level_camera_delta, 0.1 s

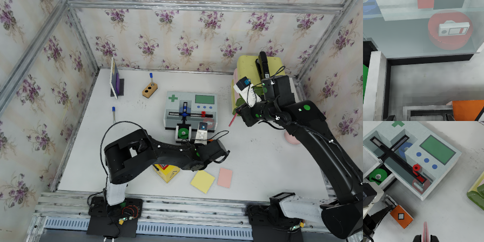R 210 617 448, -40 73 56, 80 -2 60, 6. L 84 833 434, 8 62 78, 99 2 -12, 41. Camera 885, 0 84 54, 100 -1 0

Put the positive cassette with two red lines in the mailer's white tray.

R500500500500500500494 L484453496500504499499
